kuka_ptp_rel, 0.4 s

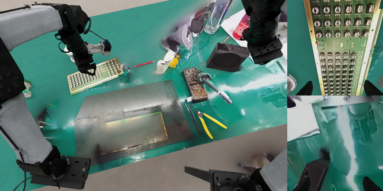R joints 8 119 110 -77 32 87, 424 -345 167, 13 -52 -84, -98 -17 -5, 79. L joints -2 122 95 -64 0 59, 402 293 61, -1 1 -100, -88 -48 0, 79. Camera 60 1 563, 40 8 -91, 10 -99 -4

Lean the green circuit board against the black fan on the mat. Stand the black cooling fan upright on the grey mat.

R: PTP_REL {A1 -0.28, A2 5.65, A3 10.44, A4 -3.61, A5 -6.82, A6 7.88}
R: GRIP(77.6)
L: PTP_REL {A1 0.02, A2 0.00, A3 0.02, A4 -0.02, A5 -0.21, A6 0.16}
L: GRIP(77.6)
